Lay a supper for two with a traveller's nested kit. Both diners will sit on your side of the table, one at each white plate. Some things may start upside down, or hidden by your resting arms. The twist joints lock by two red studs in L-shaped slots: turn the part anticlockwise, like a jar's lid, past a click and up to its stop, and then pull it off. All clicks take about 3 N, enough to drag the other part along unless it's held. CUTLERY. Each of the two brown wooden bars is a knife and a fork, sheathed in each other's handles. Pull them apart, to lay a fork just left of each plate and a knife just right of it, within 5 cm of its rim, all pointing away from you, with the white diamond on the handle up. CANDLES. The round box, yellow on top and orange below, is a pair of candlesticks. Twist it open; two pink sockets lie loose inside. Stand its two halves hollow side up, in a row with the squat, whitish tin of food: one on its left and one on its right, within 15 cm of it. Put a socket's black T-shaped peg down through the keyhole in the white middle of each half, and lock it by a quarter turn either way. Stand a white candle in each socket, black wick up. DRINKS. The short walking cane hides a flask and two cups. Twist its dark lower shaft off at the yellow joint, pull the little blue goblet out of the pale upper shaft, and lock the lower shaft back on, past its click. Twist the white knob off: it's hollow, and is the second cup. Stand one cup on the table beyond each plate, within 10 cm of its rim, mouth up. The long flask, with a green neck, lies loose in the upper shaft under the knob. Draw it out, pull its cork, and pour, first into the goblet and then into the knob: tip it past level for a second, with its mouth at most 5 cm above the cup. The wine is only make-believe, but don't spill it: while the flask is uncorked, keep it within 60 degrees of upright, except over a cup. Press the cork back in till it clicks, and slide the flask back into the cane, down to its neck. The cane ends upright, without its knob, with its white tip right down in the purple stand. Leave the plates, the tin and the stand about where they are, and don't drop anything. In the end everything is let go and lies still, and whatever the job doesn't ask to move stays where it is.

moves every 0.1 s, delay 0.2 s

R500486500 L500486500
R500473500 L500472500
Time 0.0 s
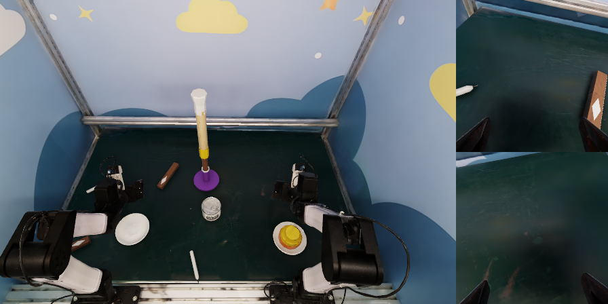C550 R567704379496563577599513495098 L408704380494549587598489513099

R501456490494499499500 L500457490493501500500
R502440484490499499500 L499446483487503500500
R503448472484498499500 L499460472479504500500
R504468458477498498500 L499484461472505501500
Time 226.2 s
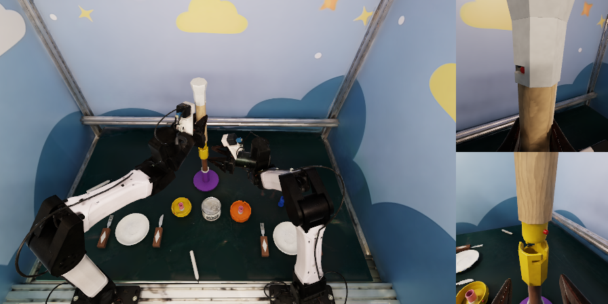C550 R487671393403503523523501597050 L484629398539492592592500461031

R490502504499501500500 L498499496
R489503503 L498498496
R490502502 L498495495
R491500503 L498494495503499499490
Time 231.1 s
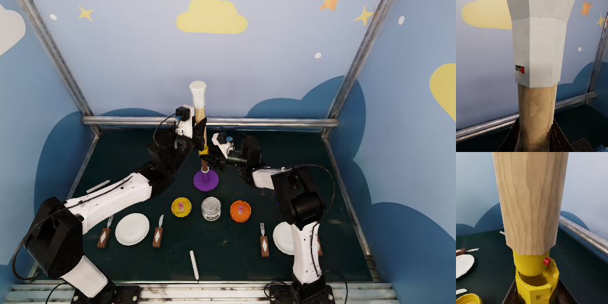C550 R480671394403503524524501597034 L483630396538491592592500462031

L501499501
L501497500
L500496500
L500497500
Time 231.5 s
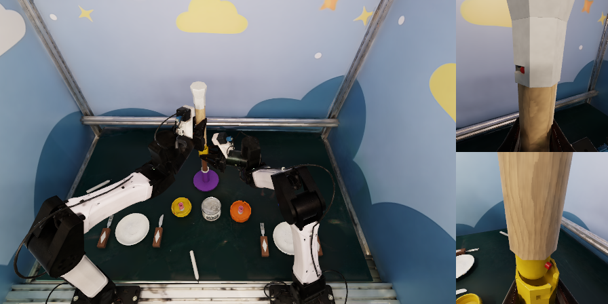C550 R480671394403503524524501597034 L483631397538492592592501462031

hold
hold
hold
L501499500
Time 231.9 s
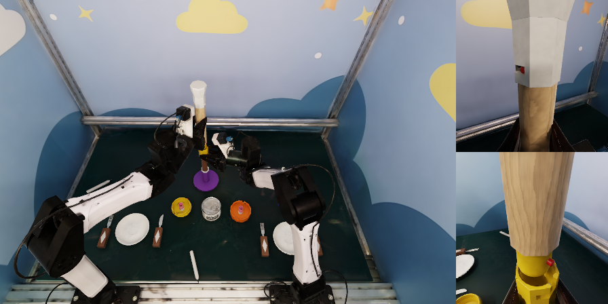C550 R480671394403503524524501597034 L483630397538491592592500462031

L501498500
L501499501
L502501501
L502505501
L502506501
L502507501499500501490
L501506500
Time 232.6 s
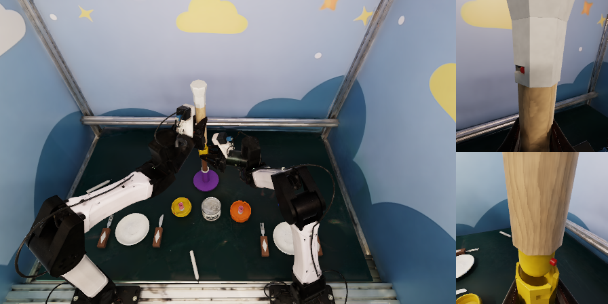C550 R480671394403503524524501597034 L484630397538491592592500462031

L501506500
L501506500499500500490
L501506500
L501506500
L501505499
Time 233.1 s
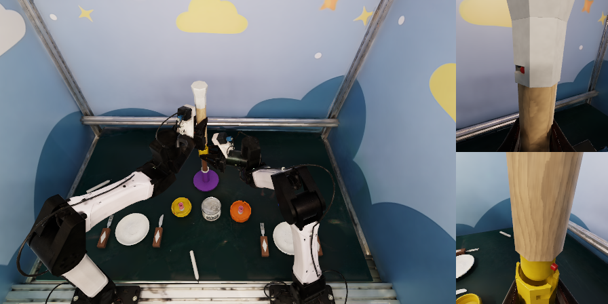C550 R480671394403503524524501597034 L484631397538492592592501462031

L501505499
L501504499
L501504499
L501504499
L501504499
L500504499
L500504500
L500503500
L500502500
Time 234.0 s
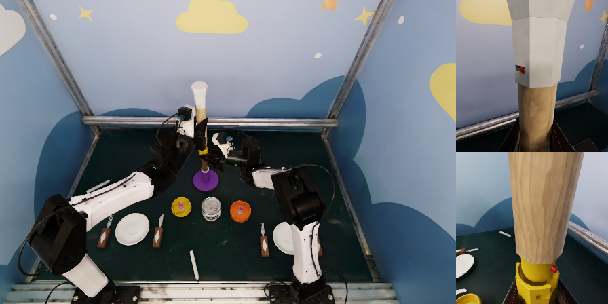C550 R480671395403503524525501597034 L484632398538492592593501462031

hold
hold
hold
hold
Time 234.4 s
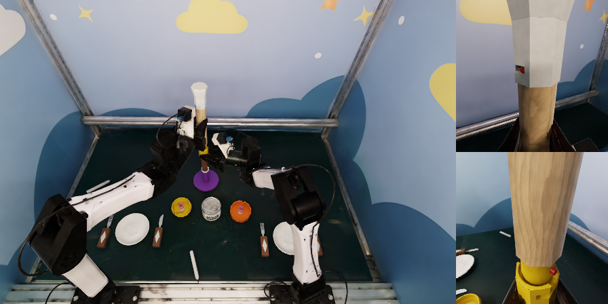C550 R481671395403503524525501597034 L484632398538492592593500462031

hold
L500503500
L500505500
L501508500
L501509500
L501506500
L499505500
L498508501499500501490
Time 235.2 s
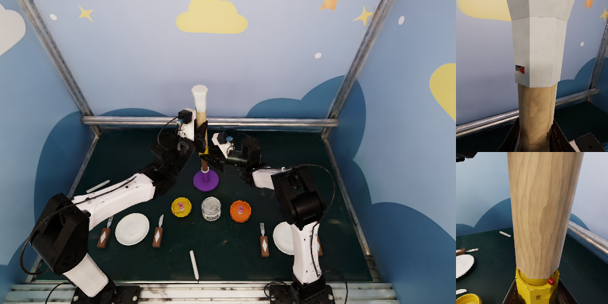C550 R481671395403503525525501597034 L484635398538492592593500462031

L498510501
L500511501498500502490
L502512501497499503490
L502512501497499503490
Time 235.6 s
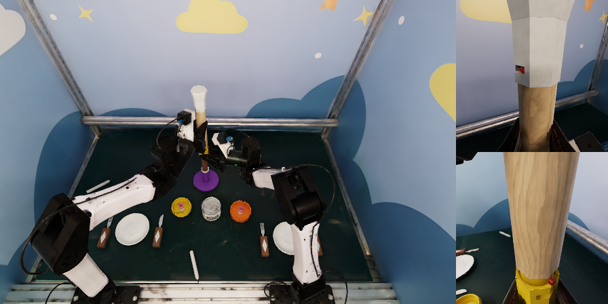C550 R481671395403503525525501597034 L483635397538490592593499462031

L502512501497499503490
L501512502497499503490
L501512502497499503490
L501512502497499503490
L501512502497499503490
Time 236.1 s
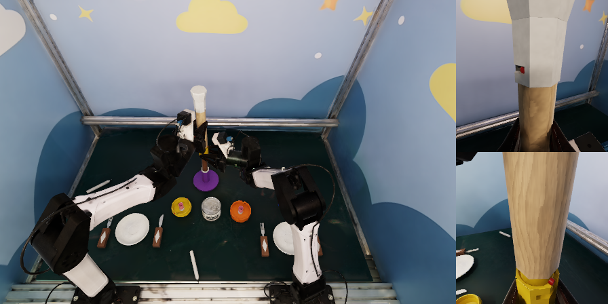C550 R481671395403503525525501597034 L483635397537490592593499462031

L500511502497499503490
L501511502497500503490
L501510502497500503490
L500508501498500503490
L500504500
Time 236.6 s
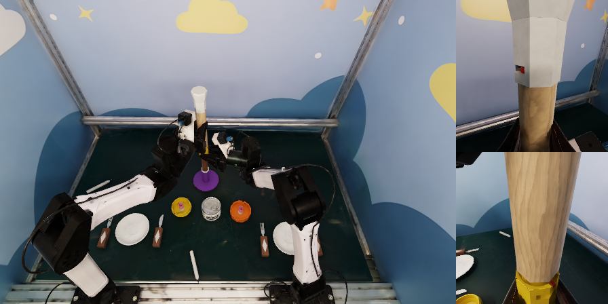C550 R481671395403503525525501597033 L484636398537492593593500463031

L500504500
L500504499
L500504499
L500504500
L500504500
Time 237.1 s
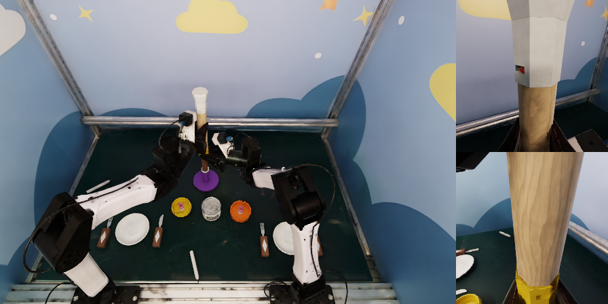C550 R481671395403503525525501597033 L484636398537492592593500463031

L500504499
L500504499
L500504500
L499504500
L499506500498499501490
L500508500497499501490
L501510500497501502490
L501512500496502502490
L504513499496507502490
L507512497496511502490
L507512497496515502490
L508512496496517501490
L510512494496519501490
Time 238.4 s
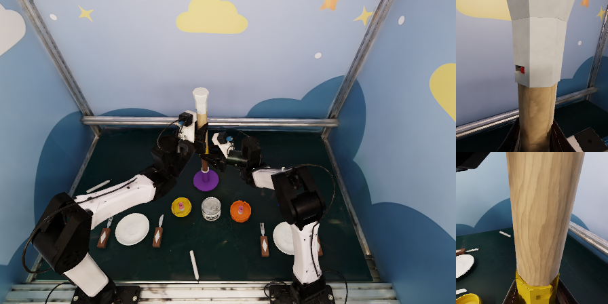C550 R481671395403503525525501597033 L484636397542492590591502458031

L512512492496521501490
L512511491496524501490
L511511490495526501490
L510511489495527500490
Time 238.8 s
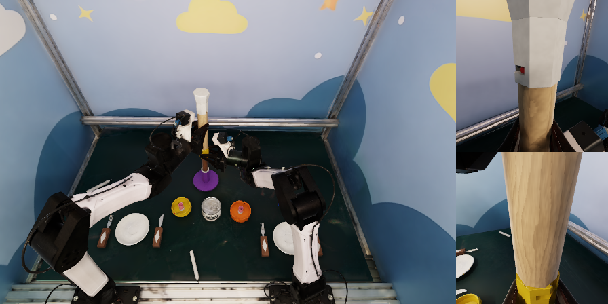C550 R481671395403503525525501597033 L485636397555491583583501445031

L509510489495528500490
L509510490495528500490
L509510492494528499490
R501500503 L509510494494528499490
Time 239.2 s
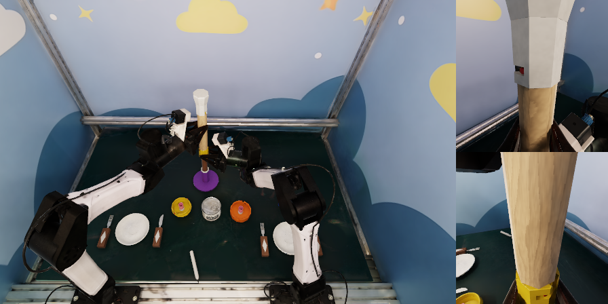C550 R480671394403503523523500597033 L485636395572491569570502428031

R501500503 L508510494494528499490
R501500503 L507509493494528499490
R501500503 L507509493494528499490
R501500502 L505509496494525499490
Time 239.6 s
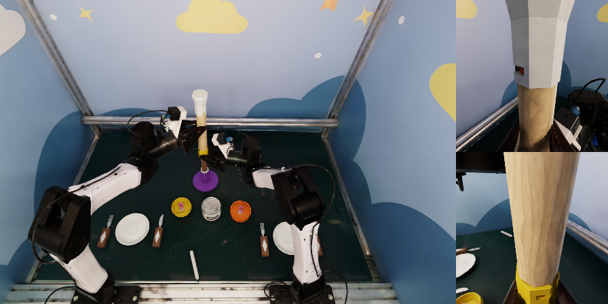C550 R480671394403503523523500597033 L485636395584491554555501416031

R501500502 L503509499493523499490
L502509501493518499490
L502509502493515499490
R500500497 L501507502494511499490
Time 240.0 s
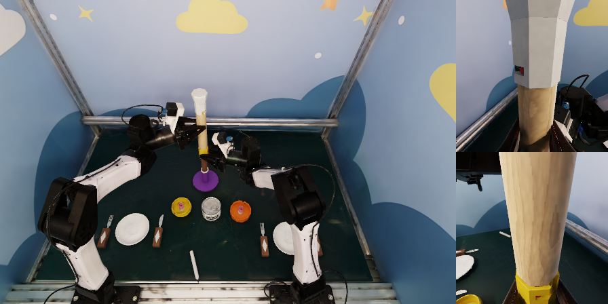C550 R480671395404503526526502596033 L484636396592491537538499407031

R500500496501497500490 L501506503496507499490
R499501494501496500490 L500503501497503499490
R499500494501496500490 L500501501497499499490
R498500494501496500490 L501496498498498500490
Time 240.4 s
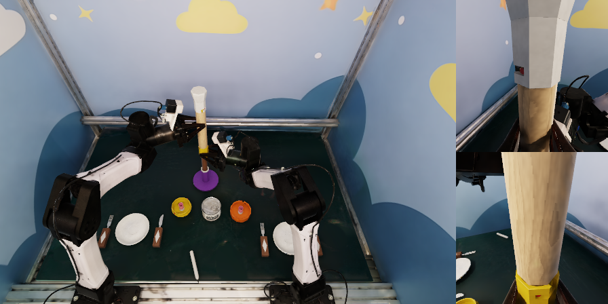C550 R481671396404503528528503596033 L484636397593491535535497406031

R498501494501496500490 L502492495499498500490
R498500494501496500490 L501491494
R499500496 L500490495501499499490
R499500497 L499490496
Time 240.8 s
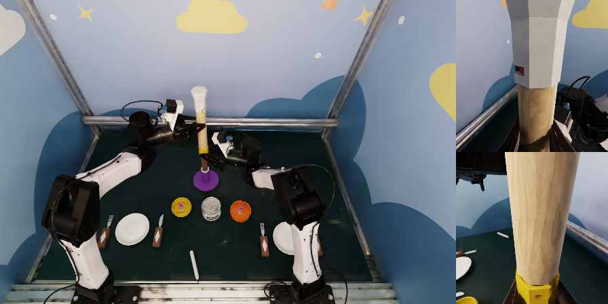C550 R481671395404503526527502596033 L484636397592492537537496407031

L499490496
L499490497
L500490496
L500490496
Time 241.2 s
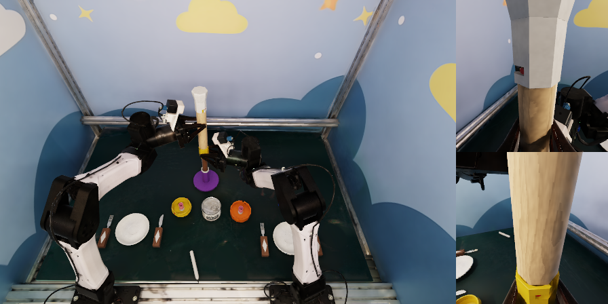C550 R481671395403503525526502597033 L485636397592492538538496408031

L500490497
L499490497
L500491497
L500491497
L500491497
L500491497
L500491497
L500491497
L499492498
L499492498
L500492498
L500493498
L500493498
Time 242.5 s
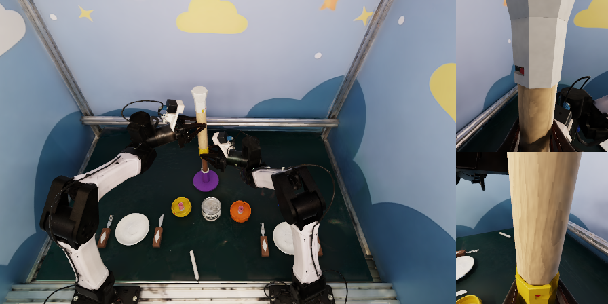C550 R481671395403503525525502597033 L485636397592492538538496408031

L500494498
L501494498
L500494498
L500494498
L500494499
L500494498
L500494499
L500495498
L500495498
R500502500 L500495499
R500502500 L500495499
R500502500 L500496499
R500502500 L500496499
R500502500 L501496498
R500502500 L501496499
R500502500 L500496499
R500502500 L500496499
R500502500 L500496499
R500502500 L500496499
R500502500 L500496499
R500503500 L500496499
R500503500 L500496499
R500502500500501499536 L500497499
R500502500500501499536 L500497499
R501502501499501499531 L500497500
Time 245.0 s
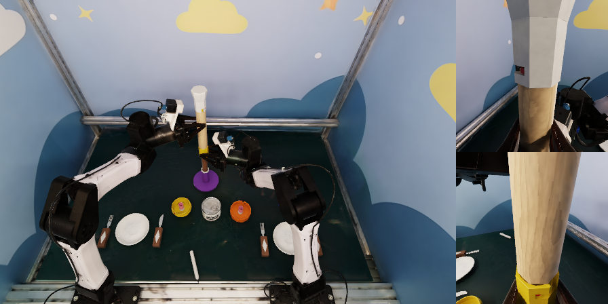C550 R481670395403502524524501597035 L484635397592491538538496408031

R505501510497506500500 L500508505498497502490
R508501515496509501500 L500521511495495503490
R507500514496509501500 L501526513494495504490
R506500512497508501500 L501526513494495503490
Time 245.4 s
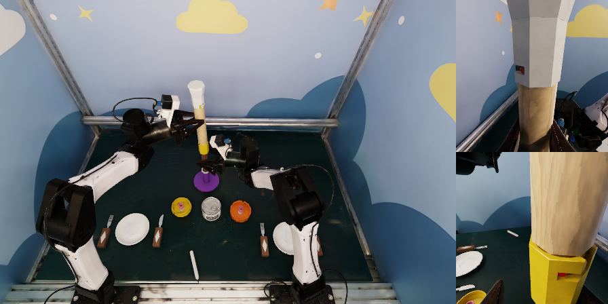C550 R478671391402503517517498598068 L484628393593486533533501406031

R510498509498506501500 L501526512494496503490
R513497506500504501500 L501524510496497503490
R526492501501505501500 L501524508496498503490
R536486498503506502500 L501524507497499503490
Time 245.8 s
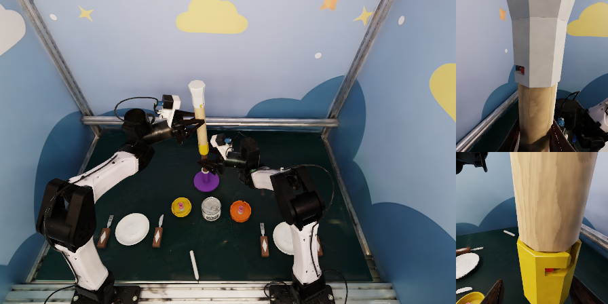C550 R480673393403504522522502597068 L484629394593487536536499407031

R532479496504505502500 L501523506497499502490
R521454499508510504500 L501522505497500502490
R509437499510514506500 L501522505497500502490
R506431500509520506500 L501521505
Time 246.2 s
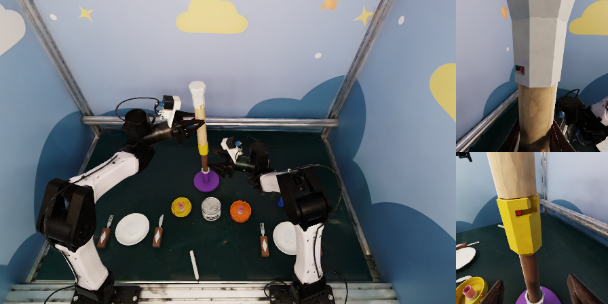C550 R491676394405507531531508595068 L484630395592488537537498407031

R505431502507523507500 L501520504
R504435503505524506500 L501521504
R505441503503525506500 L501521504
R506455503501520504500 L501520504
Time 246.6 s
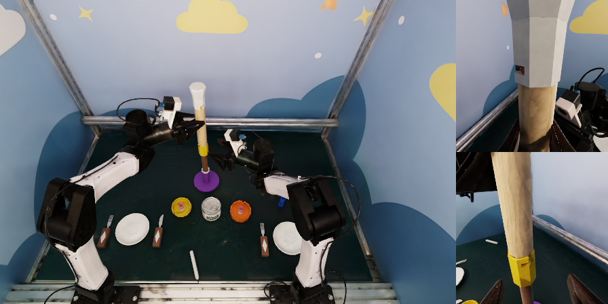C550 R492658394413500548548503587068 L484632395592489537537497407031

R506455501501519504500 L501518504
R506452500502519505500 L501517504
R505446498504519505500 L501517504
R503434495507518506500 L501517504
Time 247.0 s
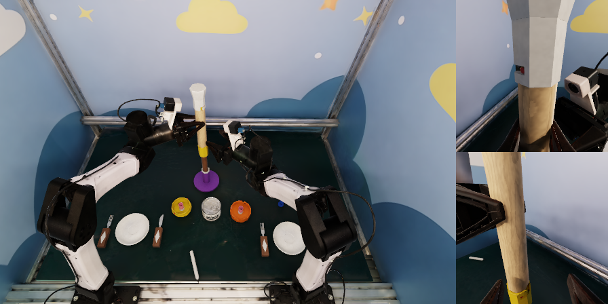C550 R492649394423499564564505577068 L484632395592490537537497407031

R503427494509517507500 L501515503
R503423493510516508500 L500509501
R504437493509512507500 L500503500
R503439493509511506500
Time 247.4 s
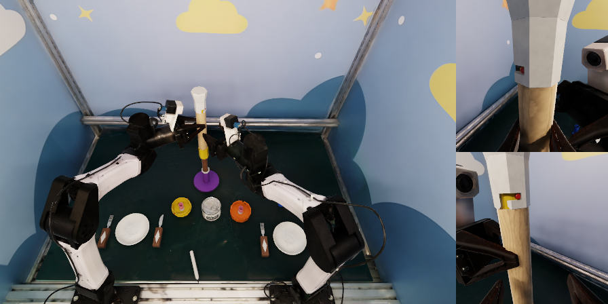C550 R491636393434495575575504566068 L484636396592490537537496407031

R501438492509511506500
R498430490510511507500
R500435489510508507500
R500439495509507506500
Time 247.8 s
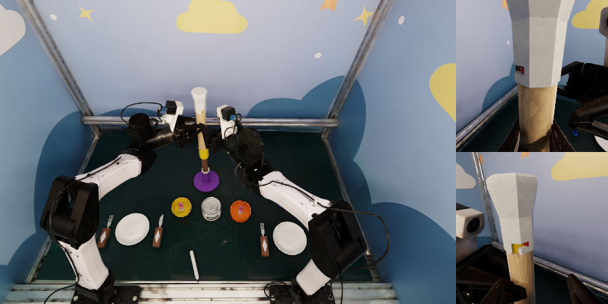C550 R489626393441491581581505559068 L484636396592490537537497407031

R499446500508507505500
R496447501508506505500
R493460501507505503500
R492476505504503501500
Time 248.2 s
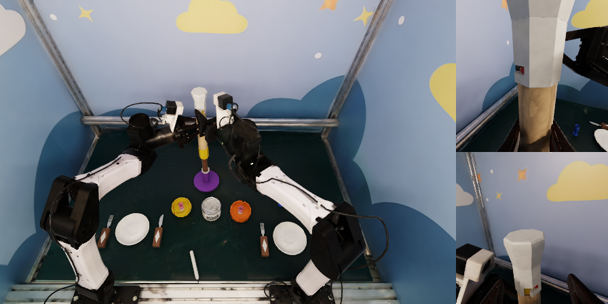C550 R488611393447482583584505554068 L484636396592490537537497407031

R492484508503502500500
R493483509503502500500
R494480506504501501500
R496478503505501501500
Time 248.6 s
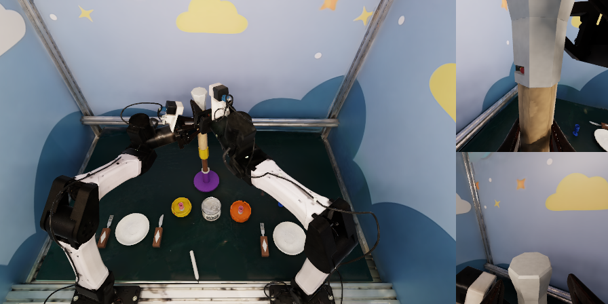C550 R485609396449483585585505552068 L484636396592490537537497407031

R497478501505500502500
R497478501505500502500
R497478502505500502500
R497479502505500502500
